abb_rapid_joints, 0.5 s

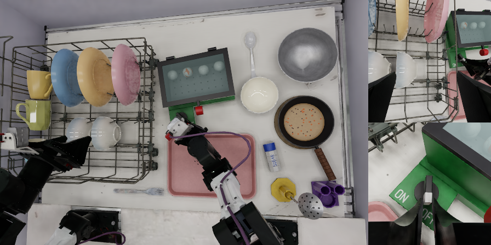R joints 34 105 35 47 -7 -12, 357 -47 55, 69 61 -39, 70 -70 15, 13. L joints -21 59 68 -39 -9 -24, 297 201 306, 85 -17 -51, -2 -96 29, 89. Camera 288 -206 876, 8 19 -98, 0 -98 -19
T_ROB_R: MoveAbsJ [34.1,104.8,35.2,46.5,-7.0,-12.5], vmax, fine, tool0;
T_ROB_R: g_MoveTo 12.8;
T_ROB_L: MoveAbsJ [-21.3,59.4,67.8,-38.9,-8.6,-24.3], vmax, fine, tool0;
T_ROB_L: g_MoveTo 89.4;

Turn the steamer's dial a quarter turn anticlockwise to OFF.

T_ROB_R: MoveAbsJ [29.2,106.1,37.7,44.5,-19.5,-19.0], vmax, fine, tool0;
T_ROB_R: g_MoveTo 0.0;
